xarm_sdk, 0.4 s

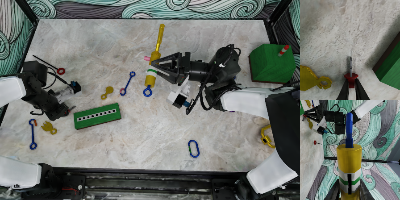R 322 -20 232, 8 99 7, -16 -6 99, 28. L 261 326 14, 6 -12 -99, -72 -69 4, 11. Camera -2 -18 698, 42 3 -91, 2 -100 -2
right.set_servo_cartesian([321.8, -20.5, 231.5, 85.9, 8.6, 174.9])
right.set_gripper_position(262)
left.set_servo_cartesian([260.6, 326.3, 14.4, 177.7, -7.4, -45.9])
left.set_gripper_position(98)

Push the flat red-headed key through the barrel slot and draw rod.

right.set_servo_cartesian([321.7, -20.5, 231.5, 85.9, 8.6, 174.9])
right.set_gripper_position(0)
left.set_servo_cartesian([258.9, 329.2, 18.5, 180.0, -16.0, -45.8])
left.set_gripper_position(237)
